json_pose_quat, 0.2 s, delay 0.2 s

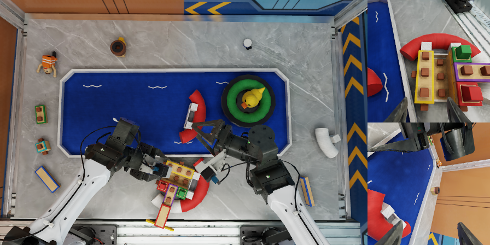R 340 -56 176, 35 87 -35, 36 22 91, 69. L 237 49 76, -25 -74 -63, -95 31 1, 53. Camera 301 -10 860, 10 -1 -100, 1 -100 1
{"right": {"position": [0.340, -0.056, 0.176], "rotation": [0.038, 0.258, 0.780, 0.569], "gripper": 0.069}, "left": {"position": [0.237, 0.049, 0.076], "rotation": [0.353, 0.532, -0.728, 0.249], "gripper": 0.053}}

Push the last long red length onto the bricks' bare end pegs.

{"right": {"position": [0.367, -0.012, 0.129], "rotation": [-0.018, 0.462, 0.811, 0.357]}, "left": {"position": [0.184, 0.113, 0.102], "rotation": [0.338, 0.534, -0.735, 0.246], "gripper": 0.054}}
